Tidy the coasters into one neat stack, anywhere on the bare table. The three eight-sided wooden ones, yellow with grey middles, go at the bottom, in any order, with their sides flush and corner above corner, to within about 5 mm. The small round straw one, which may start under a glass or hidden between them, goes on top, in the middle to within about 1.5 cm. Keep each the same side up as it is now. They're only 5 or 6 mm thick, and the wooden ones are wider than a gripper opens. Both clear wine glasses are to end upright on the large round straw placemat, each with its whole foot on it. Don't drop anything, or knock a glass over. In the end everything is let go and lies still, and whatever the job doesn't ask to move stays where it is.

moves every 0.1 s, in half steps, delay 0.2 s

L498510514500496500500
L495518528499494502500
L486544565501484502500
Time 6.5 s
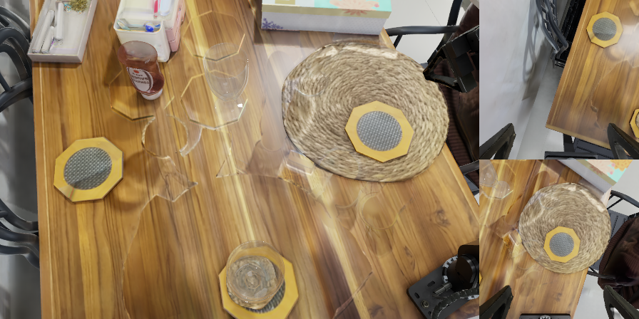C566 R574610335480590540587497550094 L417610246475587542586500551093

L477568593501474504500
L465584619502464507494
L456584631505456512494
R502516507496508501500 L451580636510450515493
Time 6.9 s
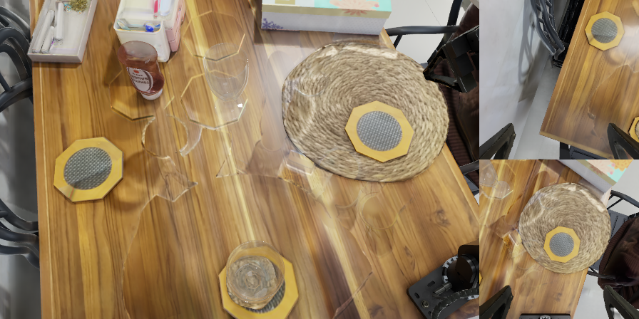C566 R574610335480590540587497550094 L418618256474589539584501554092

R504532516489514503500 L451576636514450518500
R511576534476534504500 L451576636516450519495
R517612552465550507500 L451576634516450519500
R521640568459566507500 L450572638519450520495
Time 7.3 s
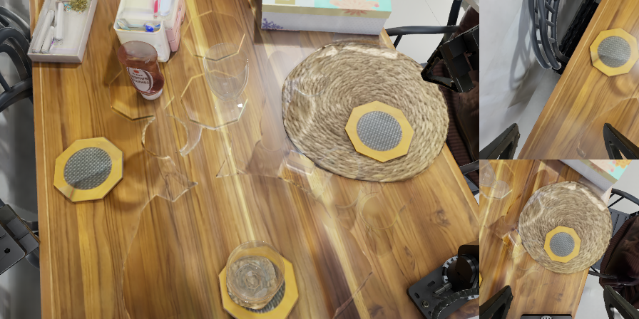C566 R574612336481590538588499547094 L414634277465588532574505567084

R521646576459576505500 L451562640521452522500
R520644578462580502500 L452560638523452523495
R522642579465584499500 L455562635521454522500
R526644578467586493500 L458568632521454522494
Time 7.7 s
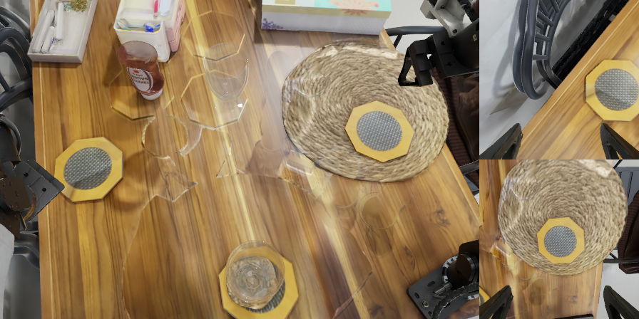C566 R576634345488597520598508519094 L409650299454585527559507580079

R529646574468588489500 L459572626519456522500
R524634556476574489500 L466578601514462516500
R519618545484560489500 L472584573509468513500
R514584525494540492500 L480574528500476506500
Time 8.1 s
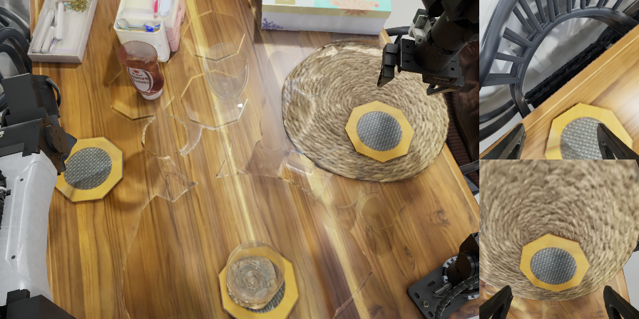C566 R578659355497600502598503478094 L404663323442578526543502590073

R510568509497524495500 L486564505497482503500
R511550499497514495500 L492542490493488502500
R510538494497510495500 L494526492495492503500
R510526494495506495500 L494514492497494503500
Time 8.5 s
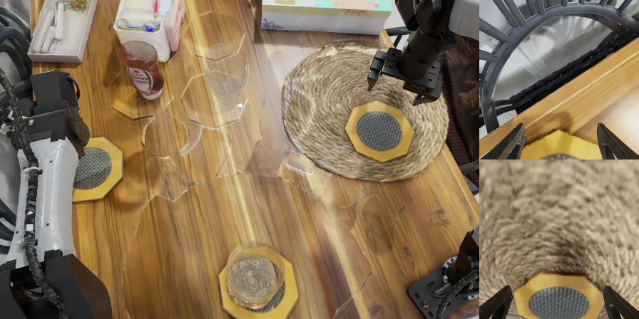C566 R579673360499600499592500460094 L401675331439576522534500594073

R511520491493506496500 L494512490495494503500
R509516488493504496500 L494512490495494505500
R510516486491504495500 L494512490495496505500
R510514486491504495500 L495512488495496505500
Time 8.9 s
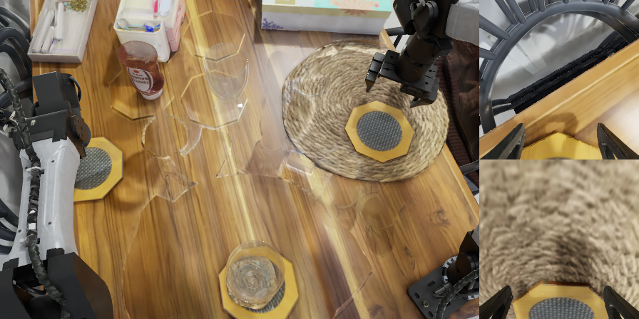C566 R579675361499600501591501459094 L401676331439576522533499594073

R511514484491504495500 L495514488495496505500
R511512484491502495500 L495514488495496503500
R510508486493502496500 L498512491
R508504488494500498500 L500510494
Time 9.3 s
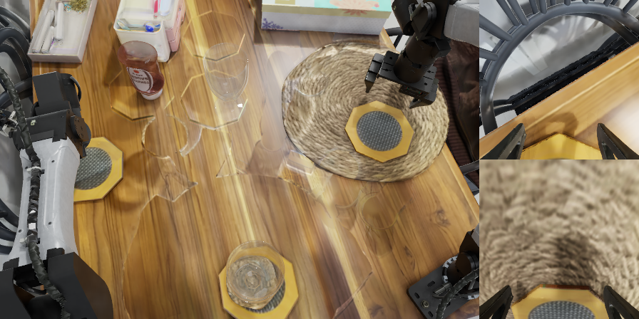C566 R579676361500600500591500458094 L401676331438576521532500595073

R505502491 L501510496
R502502494 L501508496
L501506498
hold
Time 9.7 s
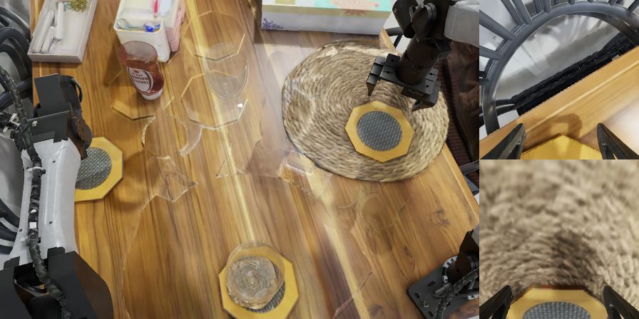C566 R580676360501600498590498457094 L400677330437575519531501595073

L501496502
L501494504
L499494504
L501494504
L499494504
L499494504
L499494502
L499496502
hold
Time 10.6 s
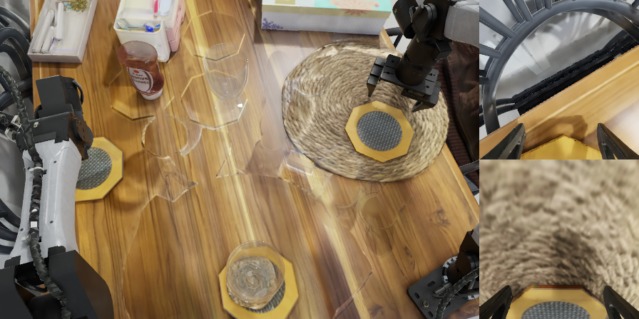C566 R580677359501600497590498457094 L400678329437576519531502595073

R498504499 L499502502
R498508499 L499506502
R498514499 L499512502
R497516503 L499518502
R496518507 L502524501
R495518509 L501532498
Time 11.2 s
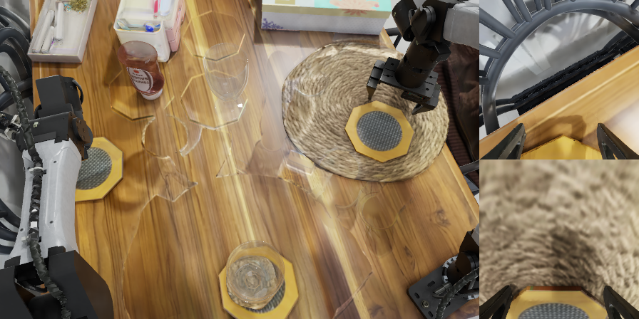C566 R581678358501600496590497457094 L400678330437575519531502595073

R495520509 L501532496
R496522507 L502526499
R496522507 L500520500
R496520507 L501520498
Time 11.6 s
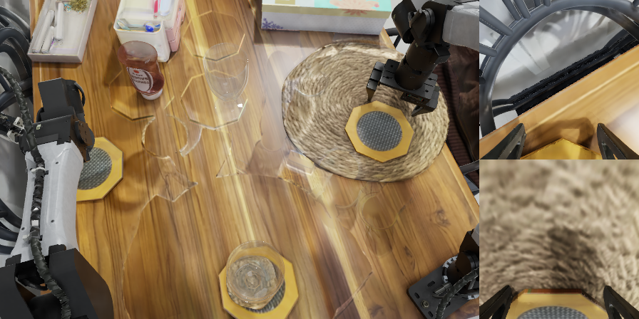C566 R581679358501600496590497457094 L400680330437575519531501595073

R498520508 L501518498
R498520508 L501516496
R498520508 L501516496
R498520508 L501516496
R500520508 L501514496
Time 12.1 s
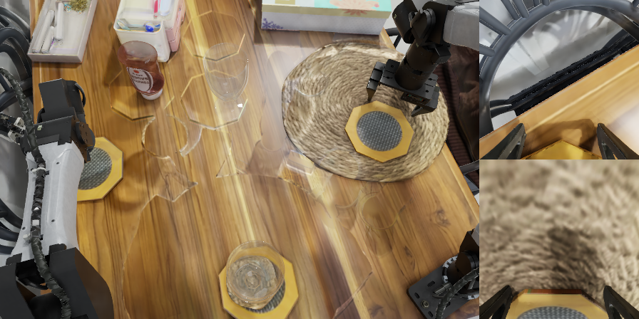C566 R581679358500600496590498457094 L400681330437575520531501595073

R500520508 L503512497
R498520508 L504512495
R498520508 L504512495
R498520508 L504512495
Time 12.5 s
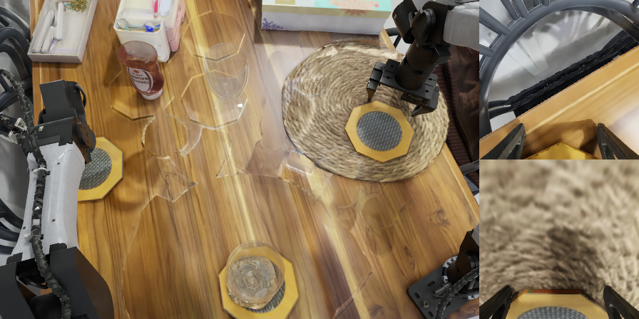C566 R581679358500600496590498457094 L400681330436574520530501595073

R500520508 L505512495
R500520508 L505512495495502496500
R498520508 L505510495495502496500
R498520508 L505510495
R498520508 L505510495
R498520508 L505508497
R498520508 L503508497
R500520508 L503508497
R500520508 L503508497
